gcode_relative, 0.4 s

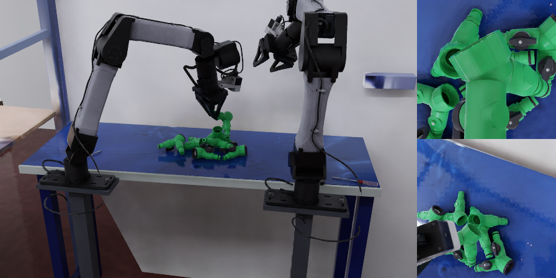R 320 -173 291, 38 57 -73, 49 -79 -37, 61. L 274 -25 145, 28 -8 -96, -69 -71 -14, 19. Camera -1010 -241 610, 91 16 -39, 18 -98 0

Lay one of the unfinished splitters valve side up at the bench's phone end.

T1 G91 G1 X2.5 Y1.4 Z3.7 A0.6 B5.1 C-1.8 S61.7
T2 G91 G1 X18.1 Y-2.1 Z11.2 A-7.0 B-10.1 C-18.6 S0.0
